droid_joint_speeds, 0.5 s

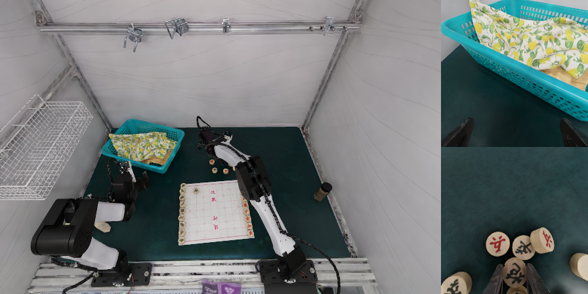R joints 30 149 126 -46 33 53, 544 -89 21, 54 -32 -78, -50 -87 1, 25. L joints -1 89 21 43 -13 -7, 376 330 79, 88 21 -42, 24 -97 1, 93. Camera -127 -52 872, 64 -1 -77, -2 -100 0

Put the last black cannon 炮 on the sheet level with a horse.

[0.06, -0.29, -0.20, 0.02, 0.03, 0.06, 0.79, 0.00, 0.00, 0.00, 0.00, 0.00, 0.00, 0.00]
